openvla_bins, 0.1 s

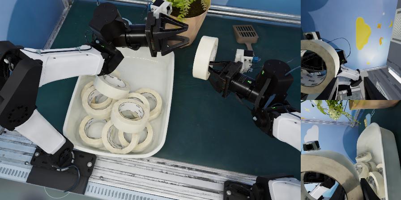R 165 -95 656, -74 -50 45, 16 52 84, 22. L 85 -162 553, 98 3 -20, -16 -44 -88, 42. Camera 746, 0 -47 -88

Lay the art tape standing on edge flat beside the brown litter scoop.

134 121 134 127 137 129 0 121 124 129 129 125 125 113
